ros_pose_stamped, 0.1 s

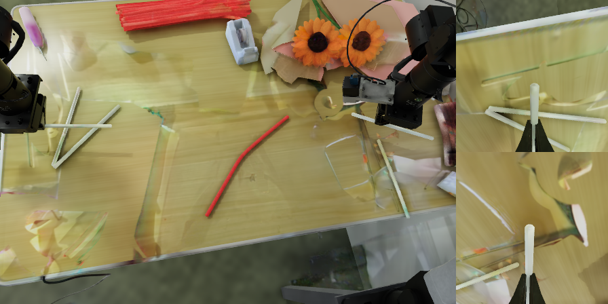R 352 -382 52, -1 0 -100, 89 -45 -1, 5. L 435 290 51, -1 -1 -100, 99 -15 0, 5. Camera 119 36 621, 34 -14 -93, -18 -98 9
right_pose: {position: {x: 0.3522, y: -0.3820, z: 0.0518}, orientation: {x: -0.851, y: -0.525, z: 0.004, w: 0.004}}
right_gripper: {position: 0.0052}
left_pose: {position: {x: 0.4354, y: 0.2896, z: 0.0513}, orientation: {x: 0.760, y: 0.650, z: -0.005, w: 0.001}}
left_gripper: {position: 0.0048}

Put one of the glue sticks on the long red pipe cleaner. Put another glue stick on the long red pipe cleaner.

right_pose: {position: {x: 0.3522, y: -0.3819, z: 0.0521}, orientation: {x: -0.851, y: -0.525, z: 0.004, w: 0.004}}
right_gripper: {position: 0.0000}
left_pose: {position: {x: 0.4339, y: 0.2867, z: 0.0510}, orientation: {x: 0.762, y: 0.647, z: -0.003, w: 0.001}}
left_gripper: {position: 0.0000}
